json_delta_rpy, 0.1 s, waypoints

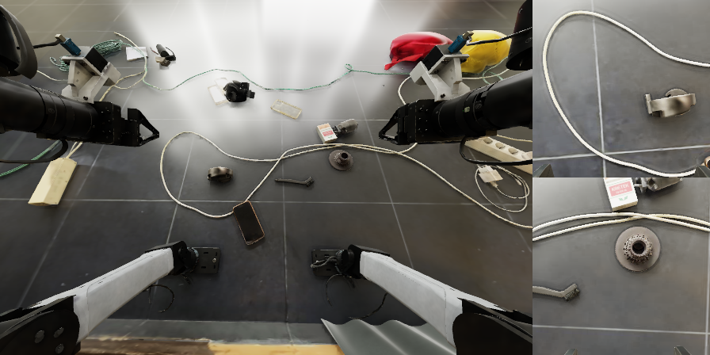R 277 -281 294, 44 3 -90, 6 -100 -1, 55. L 275 286 294, 47 -5 -88, -9 -100 0, 83. Camera 62 -6 553, 39 2 -92, 1 -100 -1

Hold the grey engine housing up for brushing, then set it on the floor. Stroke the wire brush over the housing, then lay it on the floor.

{"right": {"position": {"x": -1.5, "y": 81.7, "z": -56.7}, "rotation": {"roll": -0.7, "pitch": 10.2, "yaw": 29.4}, "grip": 0.58}, "left": {"position": {"x": 0.2, "y": -17.7, "z": -53.0}, "rotation": {"roll": -2.5, "pitch": -0.5, "yaw": -27.5}, "grip": 0.87}}
